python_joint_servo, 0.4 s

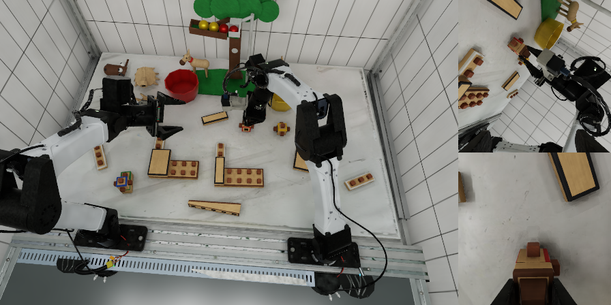R joints 25 132 112 -64 -13 -64, 416 -70 57, 0 25 -97, 100 -1 0, 31. L joints -7 77 45 -8 50 -88, 321 131 190, 38 -82 -42, 62 -11 77, 75. Camera -147 -41 847, 48 3 -88, 7 -100 1
right.servo_j([0.437, 2.312, 1.962, -1.109, -0.220, -1.117])
right.gripper.move(0.031)
left.servo_j([-0.125, 1.341, 0.780, -0.133, 0.869, -1.536])
left.gripper.move(0.075)

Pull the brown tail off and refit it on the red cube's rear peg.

right.servo_j([0.437, 2.312, 1.954, -1.109, -0.231, -1.114])
right.gripper.move(0.000)
left.servo_j([-0.127, 1.342, 0.776, -0.138, 0.855, -1.537])
